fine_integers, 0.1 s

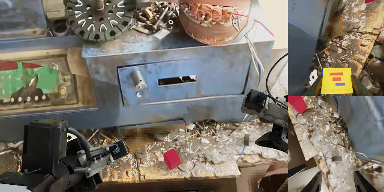R 266 -323 80, 42 37 -82, 78 -62 12, 54. L 329 44 64, 45 -42 -79, -88 -10 -46, 46. Camera -2 -4 712, 57 -13 -81, -30 -95 -6
26645,-32264,7957,-25567,-12966,-8599,5435,32882,4404,6449,-20768,20848,-10119,4640

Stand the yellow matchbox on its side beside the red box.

27274,-31784,6373,-24787,-14267,-9241,5418,32544,592,6894,-16187,23035,-7409,4166
